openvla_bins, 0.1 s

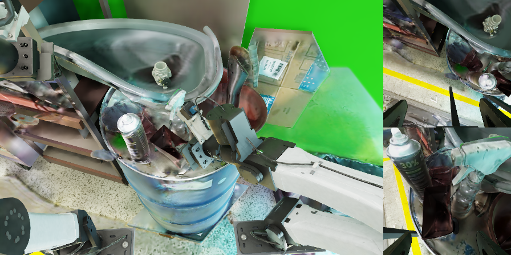R -4 30 635, -58 -11 81, 67 -63 40, 80. L -313 -109 486, -4 6 100, 100 -5 4, 92. Camera 715, -1 -55 -83

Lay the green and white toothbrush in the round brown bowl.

129 130 130 128 127 128 222 128 128 128 128 128 128 255
